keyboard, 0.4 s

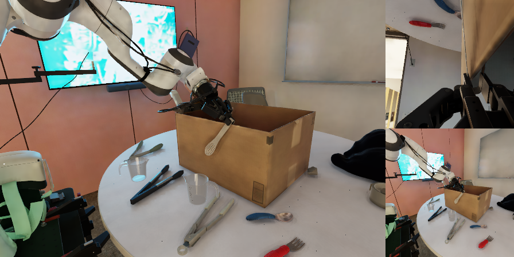R 118 186 682, 52 61 -60, 74 3 67, 18. Camera 460, -1 29 96, 100 5 0

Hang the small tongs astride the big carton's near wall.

> a1 z26
